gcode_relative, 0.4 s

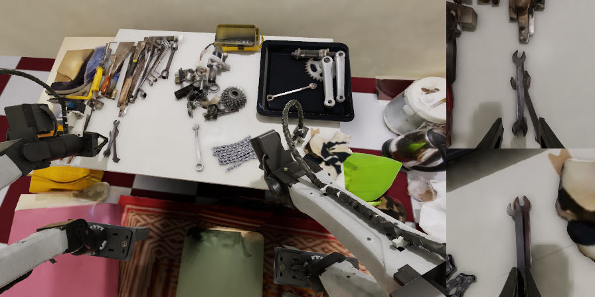R 283 -203 26, 47 -19 -86, -39 -92 -1, 10. L 279 355 60, 49 -1 -87, 0 -100 1, 39. Camera 102 -84 618, 32 9 -94, 12 -99 -6

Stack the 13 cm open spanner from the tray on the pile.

T1 G91 G1 X0.2 Y-0.1 Z0.3 A0.2 B-0.2 C-0.1 S0.0
T2 G91 G1 X0.0 Y0.0 Z0.0 A0.0 B0.0 C0.0 S38.5
